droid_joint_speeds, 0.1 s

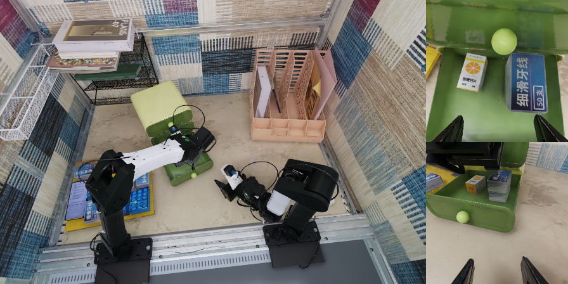R joints 53 94 3 72 13 3, 224 -74 67, 73 60 -33, 64 -77 0, 49. L joints -48 109 79 -45 -37 -71, 341 75 97, 56 24 -79, 45 -89 4, 76. Camera -150 -21 901, 55 -3 -84, -10 -100 -2

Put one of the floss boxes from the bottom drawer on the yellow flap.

[0.00, 0.00, 0.00, 0.00, 0.00, 0.00, 0.45, 0.01, 0.06, 0.06, 0.12, 0.01, 0.18, 0.18]
